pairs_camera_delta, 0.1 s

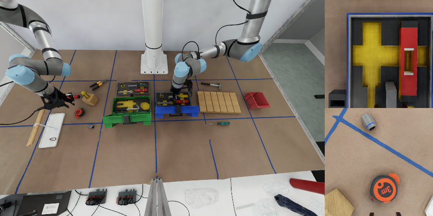R -636 -21 745, -6 42 91, -83 49 -27, 34. L 88 -85 846, -5 42 91, 6 91 -41, 34. Camera 807, 5 -42 -91

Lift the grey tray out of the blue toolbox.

R: grip=-1 | L: rotation rx=+0.0 ry=+0.0 rz=-0.1 grip=-34
